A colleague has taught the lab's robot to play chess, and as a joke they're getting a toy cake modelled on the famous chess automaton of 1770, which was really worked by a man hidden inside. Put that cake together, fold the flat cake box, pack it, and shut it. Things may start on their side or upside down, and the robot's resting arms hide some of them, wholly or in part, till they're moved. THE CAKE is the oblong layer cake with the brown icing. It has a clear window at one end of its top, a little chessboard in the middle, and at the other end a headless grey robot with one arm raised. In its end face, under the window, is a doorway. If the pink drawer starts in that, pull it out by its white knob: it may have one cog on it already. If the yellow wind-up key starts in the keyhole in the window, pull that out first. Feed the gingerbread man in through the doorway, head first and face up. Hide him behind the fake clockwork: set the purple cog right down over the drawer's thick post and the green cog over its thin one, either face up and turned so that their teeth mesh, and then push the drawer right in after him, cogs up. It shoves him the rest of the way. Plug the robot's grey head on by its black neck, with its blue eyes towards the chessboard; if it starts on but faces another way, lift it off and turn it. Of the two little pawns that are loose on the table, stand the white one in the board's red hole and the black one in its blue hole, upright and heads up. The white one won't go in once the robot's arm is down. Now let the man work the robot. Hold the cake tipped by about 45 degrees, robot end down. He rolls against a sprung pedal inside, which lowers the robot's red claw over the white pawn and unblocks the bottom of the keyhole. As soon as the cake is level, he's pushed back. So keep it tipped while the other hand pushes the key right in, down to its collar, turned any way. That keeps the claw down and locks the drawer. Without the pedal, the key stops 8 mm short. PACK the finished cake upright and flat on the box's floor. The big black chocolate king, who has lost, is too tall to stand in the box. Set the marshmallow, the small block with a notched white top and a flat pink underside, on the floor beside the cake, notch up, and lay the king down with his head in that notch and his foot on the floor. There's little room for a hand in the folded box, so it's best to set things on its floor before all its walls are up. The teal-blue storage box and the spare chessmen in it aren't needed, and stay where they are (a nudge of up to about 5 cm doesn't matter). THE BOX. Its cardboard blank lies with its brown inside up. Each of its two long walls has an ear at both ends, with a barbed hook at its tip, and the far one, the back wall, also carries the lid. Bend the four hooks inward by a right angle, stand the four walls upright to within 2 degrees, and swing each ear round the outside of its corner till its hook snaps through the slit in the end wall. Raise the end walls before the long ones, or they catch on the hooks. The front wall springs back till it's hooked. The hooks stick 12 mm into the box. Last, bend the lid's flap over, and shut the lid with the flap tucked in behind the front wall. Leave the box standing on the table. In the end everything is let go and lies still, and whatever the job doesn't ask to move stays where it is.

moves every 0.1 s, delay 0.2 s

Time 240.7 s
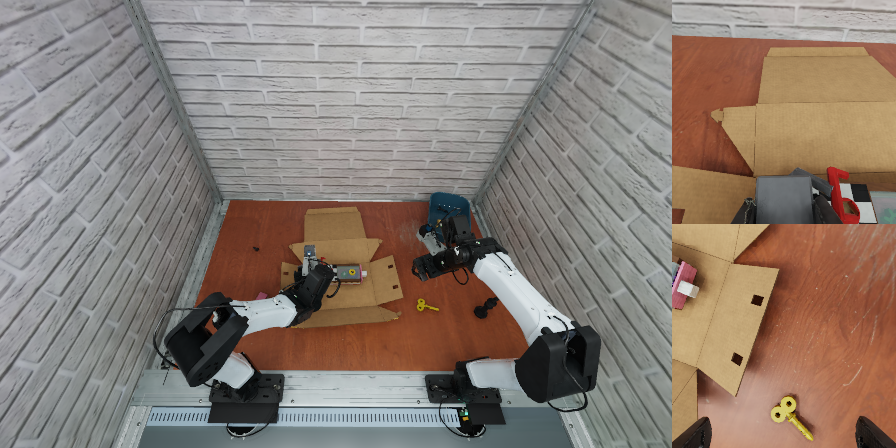C551 R572685356480591537593505538084 L483697367493543590600500508030

R520480499504510496500 L499502499
R518481499505508496500 L499502499
R516481500505507497500
R516481500506507497500
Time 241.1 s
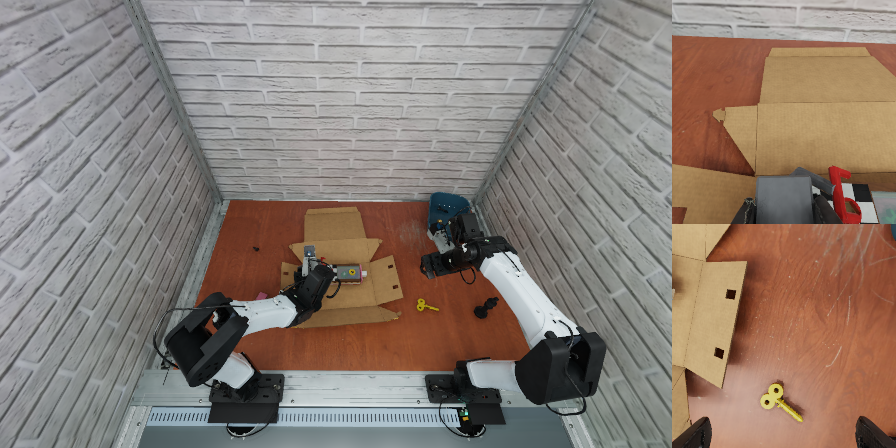C551 R578683355486592537596503528085 L482697366493543590600500508030

R515480501506507497500
R515480501506507496500
R513481502506506497500
R511483502506504497500
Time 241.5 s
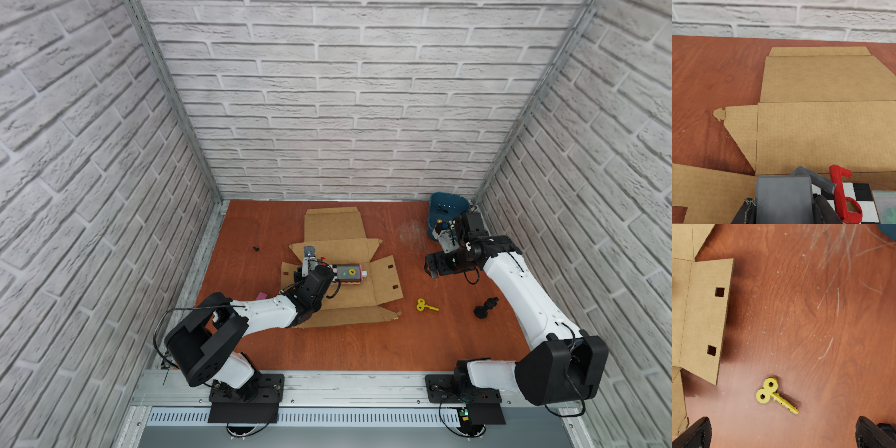C551 R581682354489593536597503522085 L482698366492543590600500508030

R508484502506503497500
R507484502506502497500
R506484503507502497500
R506485503507502497500
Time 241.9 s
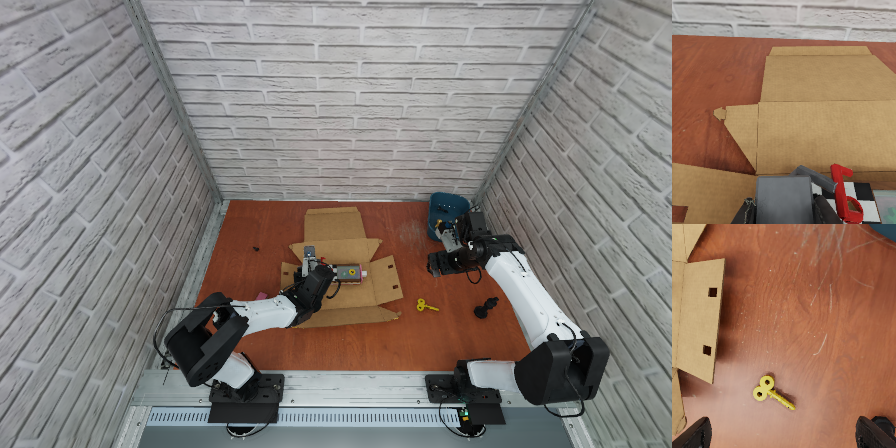C551 R582682354490593536598503520085 L482698366492543590600500508030

R506485503507502497500
R506485503507501497500
R505485503507501498500
R505485503507501498500
R505485503507501497500
R506485503507501497500
R506485503507502497500
R505485503507501497500
R505485503507501497500
R505485503507501498500
R506485503507501498500
R505485503507501497500
R506485503507501497500
R506485503507501497500
R505485503507501497500
R505485503507501497500
R505485503507501497500
R505485503507501498500
R505485503507501498500
R504487503506501498500
R504489504505501498500
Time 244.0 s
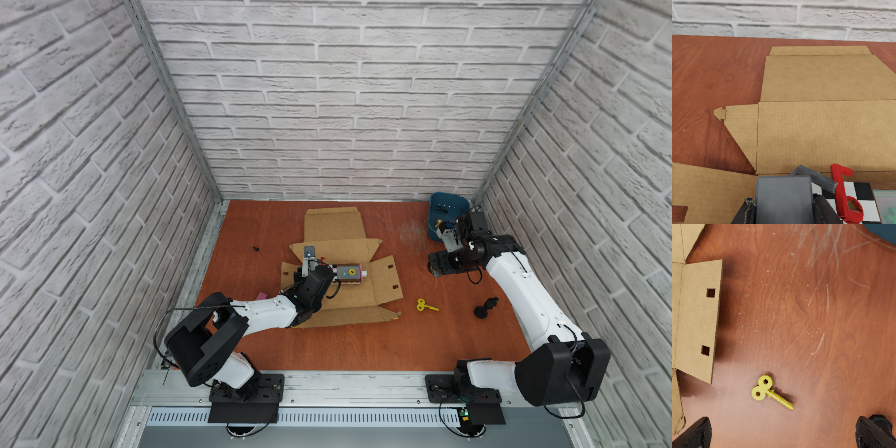C551 R583681354491592537598502519085 L482698366492543590600500508030

R504490504504501498500
R504490504504501498500
R504491503504501498500
R504492503504501498500
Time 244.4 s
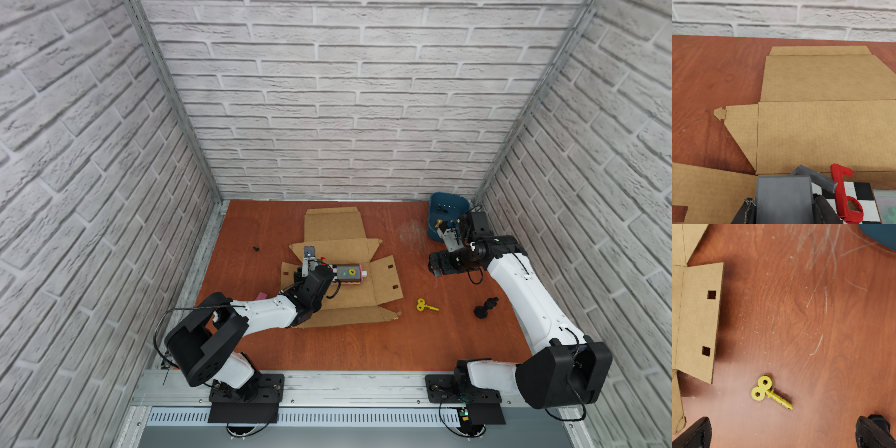C551 R583680354491592538598502519085 L482698366492543590600500508030

R503492503504501498500
R503492503504501498500
R503492502504501498500 L500503500497502499500
R504492503504501498500 L501510501493505497500
R504492503504501499500 L501514501490506496500
R503492502504501499500 L502511500492505497500
R503492502504501499500 L503507500494504497500
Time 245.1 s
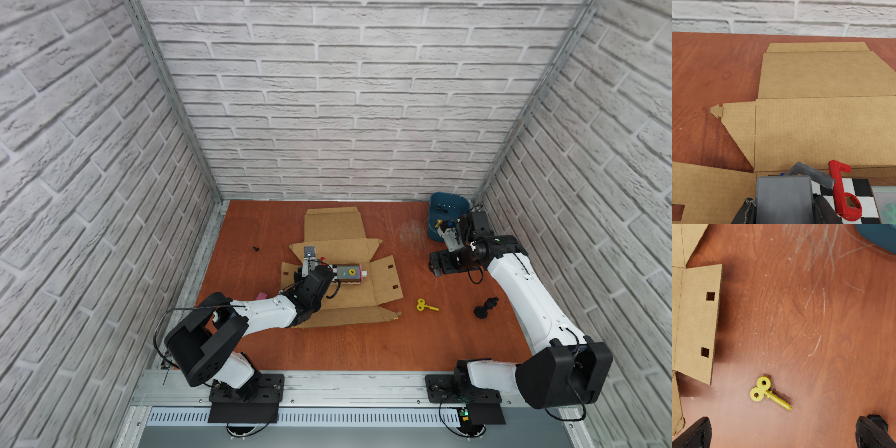C551 R583680354492592538598501519085 L482699366494545589600500507030

R503492502504501498500 L504502500497503497500
R503492503504501498500 L503500501498502498500
R503492502504501499500 L502499501
R503492502504501499500 L501499501
